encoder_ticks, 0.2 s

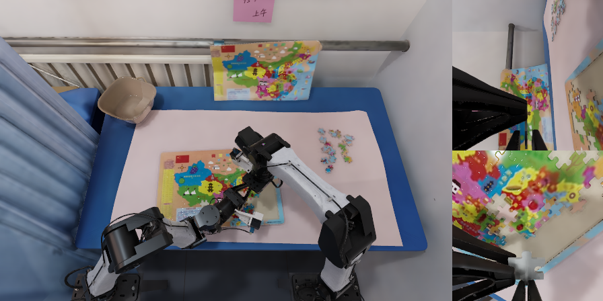R joints 34 110 94 -75 0 -12, 301 -140 116, -1 0 -100, 71 -71 -1, 4. L joints -61 128 53 75 -16 90, 299 -112 105, 70 -72 0, 1 1 -100, 12. Camera 24 -48 904, 45 1 -89, 0 -100 -2
2431,3302,3121,1197,2047,1914,4,1349,3502,2648,2900,1869,3077,12

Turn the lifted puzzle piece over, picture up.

2431,3302,3121,1197,2047,1914,0,1349,3502,2648,2902,1869,3077,2
